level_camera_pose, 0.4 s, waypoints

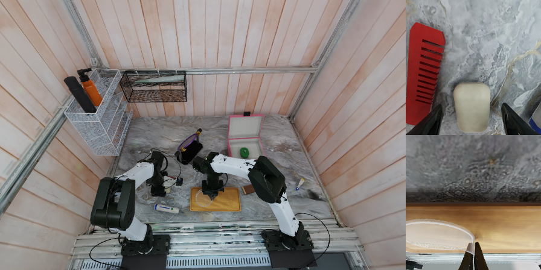R 41 867 304, 0 94 -35, 100 0 0, 3. L -208 874 354, 9 100 2, 4 1 -100, 69. Camera 895, -1 78 63, 100 1 0
R510717326500594465600500500003 L448718338509600502504501400069

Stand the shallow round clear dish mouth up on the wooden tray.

R510717327499594466600500499000 L448720338509600500503500400068
